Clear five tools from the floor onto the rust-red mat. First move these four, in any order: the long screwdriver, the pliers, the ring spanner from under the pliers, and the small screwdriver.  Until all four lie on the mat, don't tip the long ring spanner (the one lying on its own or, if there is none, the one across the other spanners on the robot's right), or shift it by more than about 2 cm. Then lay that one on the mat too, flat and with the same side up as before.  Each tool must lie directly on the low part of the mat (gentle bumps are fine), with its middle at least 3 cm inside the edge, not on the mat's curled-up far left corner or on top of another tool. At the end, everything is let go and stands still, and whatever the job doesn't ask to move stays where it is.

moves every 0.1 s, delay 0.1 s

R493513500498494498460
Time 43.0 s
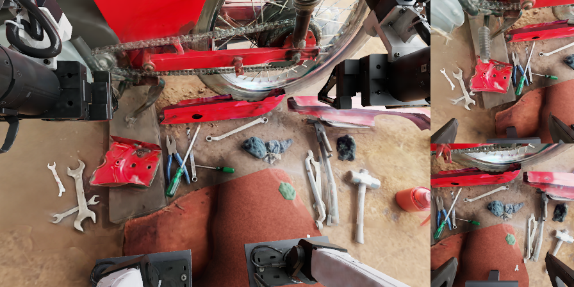C564 R559567308495588547600502508092 L450569299497589546600500506092

R485526500496488496460
R484526500497487496472
R483525499498485495489
R482525499499484494495
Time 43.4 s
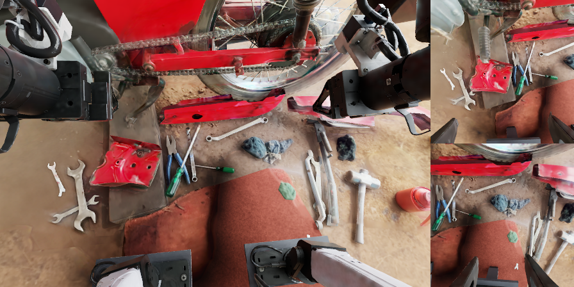C564 R555576308491591540598502517045 L450569299497589546600500506092

R482525498499484494500
R482527499498483494500
R481528499498482493500
R482526499499482494500
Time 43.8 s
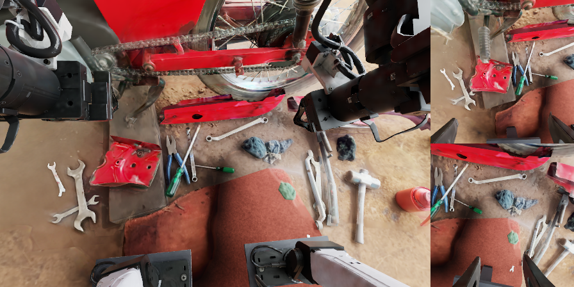C564 R549587308489593535594499533043 L450569299497589546600500506092

R482528499498482494500
R481531500498481493500
R482530500497483494500
R482533500496483494500
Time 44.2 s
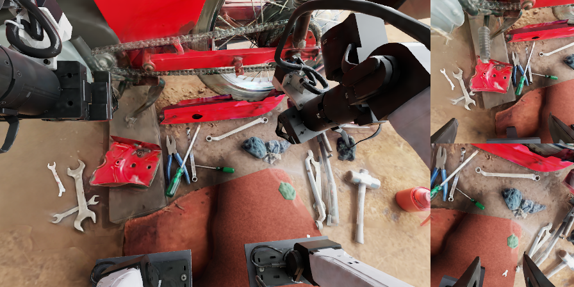C564 R543597307488595530587495549043 L450569299497589546600500506092

R482535501496482493500
R482532500496482494500
R482534500495482494500
R481535501496481494500
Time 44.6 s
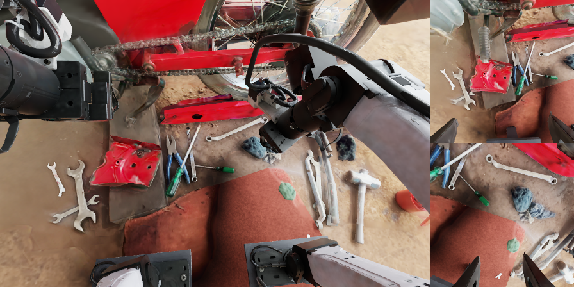C564 R536610307489597522576494565043 L450569299497589546600500506092

R483533500496483494500
R483534499496482494500
R481534500496481494500
R482533500496482494500
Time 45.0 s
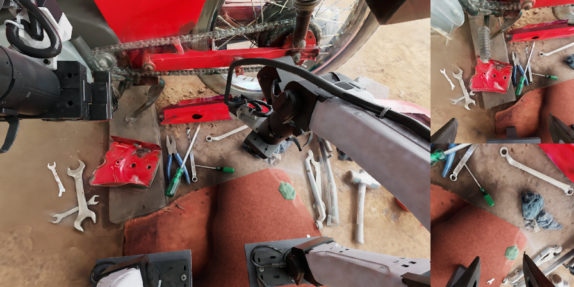C564 R530621308491598516563493578043 L450569299497589546600500506092

R482534499495482494500
R482535500495481494500
R483533499496482494500
R485536499496482494500
